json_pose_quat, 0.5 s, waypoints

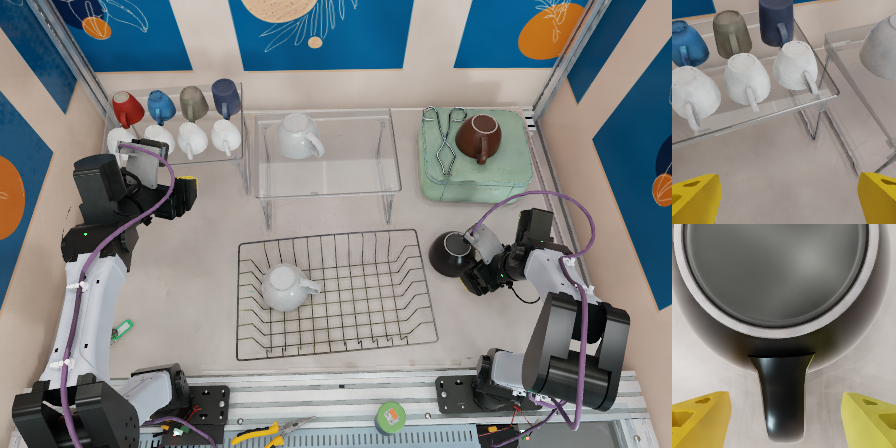R 250 -325 38, 34 25 -91, 59 -81 0, 56. L 362 291 261, 83 -23 -51, -27 -96 1, 70. Camera -144 2 964, 49 -2 -87, -4 -100 0
{"right": {"position": [0.250, -0.325, 0.038], "rotation": [0.067, -0.929, -0.301, -0.206], "gripper": 0.056}, "left": {"position": [0.362, 0.291, 0.261], "rotation": [0.070, 0.860, -0.115, 0.492], "gripper": 0.070}}

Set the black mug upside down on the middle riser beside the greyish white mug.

{"right": {"position": [0.250, -0.323, 0.034], "rotation": [0.067, -0.927, -0.302, -0.212]}}
